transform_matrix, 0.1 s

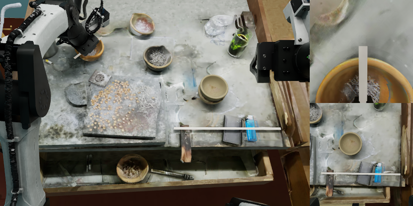R 275 -270 313, 48 1 -87, 2 -100 0, 94. L 540 166 41, 33 -13 -93, -67 -73 -13, 7. Camera -3 -1 703, 45 -6 -89, -3 -100 6
right matrix: 0.874 0.022 0.485 0.275 0.018 -1.000 0.014 -0.270 0.485 -0.004 -0.875 0.313; gripper: 0.094
left matrix: 0.666 -0.668 0.332 0.540 -0.668 -0.732 -0.132 0.166 0.331 -0.134 -0.934 0.041; gripper: 0.007

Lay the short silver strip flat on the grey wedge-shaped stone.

right matrix: 0.874 0.022 0.485 0.275 0.017 -1.000 0.014 -0.270 0.485 -0.004 -0.875 0.313
left matrix: 0.694 -0.639 0.332 0.523 -0.641 -0.758 -0.119 0.167 0.328 -0.131 -0.936 0.071; gripper: 0.003
